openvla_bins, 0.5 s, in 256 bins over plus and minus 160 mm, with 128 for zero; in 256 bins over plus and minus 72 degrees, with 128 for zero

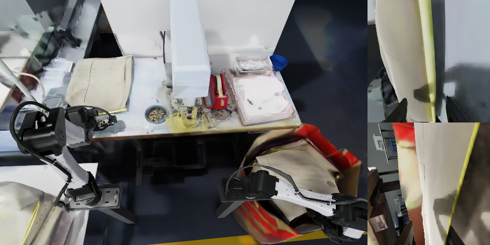R 633 364 1054, 0 -56 83, -2 83 56, 35. L -424 -43 1020, -4 -44 90, 3 90 44, 45. Camera 878, 0 -52 -85

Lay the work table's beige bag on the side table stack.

128 128 128 128 128 128 98 125 120 133 128 128 128 127
